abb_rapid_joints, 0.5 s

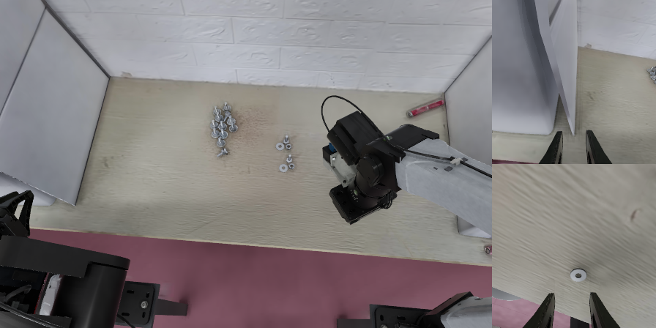R joints 34 91 55 -55 -1 2, 211 -165 40, -2 1 -100, 52 -85 -2, 36. L joints 89 55 34 -64 63 77, 152 438 145, 89 1 -46, 9 -99 14, 25. Camera -4 1 703, 41 7 -91, 9 -100 -4
T_ROB_R: MoveAbsJ [33.7,91.4,55.4,-54.7,-1.2,2.4], vmax, fine, tool0;
T_ROB_R: g_MoveTo 35.9;
T_ROB_L: MoveAbsJ [88.8,55.2,33.7,-64.4,62.7,76.5], vmax, fine, tool0;
T_ROB_L: g_MoveTo 24.5;

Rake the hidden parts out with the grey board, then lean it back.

T_ROB_R: MoveAbsJ [33.7,91.7,55.1,-53.7,-1.1,1.3], vmax, fine, tool0;
T_ROB_R: g_MoveTo 35.4;
T_ROB_L: MoveAbsJ [89.7,65.6,34.0,-62.6,70.0,83.2], vmax, fine, tool0;
T_ROB_L: g_MoveTo 23.7;
